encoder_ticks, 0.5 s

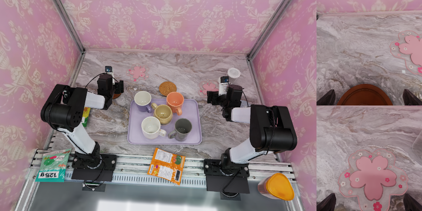R joints 0 89 26 30 -9 -4, 381 -289 73, 83 13 -54, 13 -99 -3, 85. L joints -7 99 34 34 -13 -2, 424 287 76, 86 11 -49, 8 -99 -9, 87. Camera -151 -1 841, 49 3 -87, 5 -100 0
2046,3064,2348,2389,1946,2004,85,1971,3170,2438,2438,1905,2028,87

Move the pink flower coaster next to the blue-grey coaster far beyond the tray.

2034,3094,2453,2173,1943,1946,84,1926,3286,2685,2169,2017,2042,86
